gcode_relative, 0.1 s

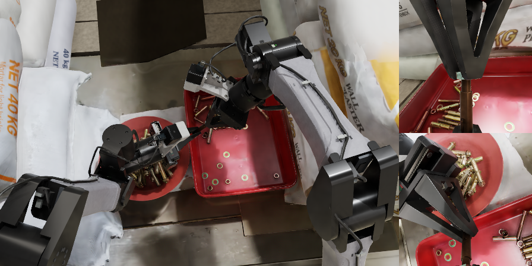R 406 -70 262, -1 60 -80, 90 -34 -27, 11. L 405 -32 214, 37 -92 -13, -90 -33 -27, 9. Camera 52 -21 934, 44 -3 -90, -10 -99 -2

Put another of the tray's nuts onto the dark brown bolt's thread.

T1 G91 G1 X1.3 Y-1.8 Z0.2 A0.0 B0.0 C0.0 S0.0
T2 G91 G1 X0.1 Y0.0 Z0.5 A0.0 B0.0 C0.0 S0.0
